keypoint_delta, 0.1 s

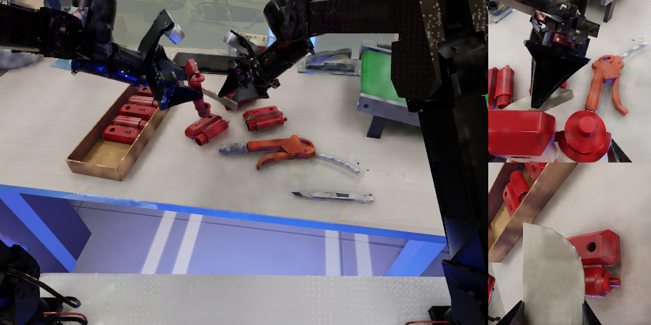R -40 398 564, -75 66 -1, 55 64 54, 39. L -104 330 510, 79 53 31, 36 0 -93, 67. Camera 491, -2 73 69, 100 2 0

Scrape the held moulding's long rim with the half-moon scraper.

R499488502517518526474469485 L500500500485500538515500463
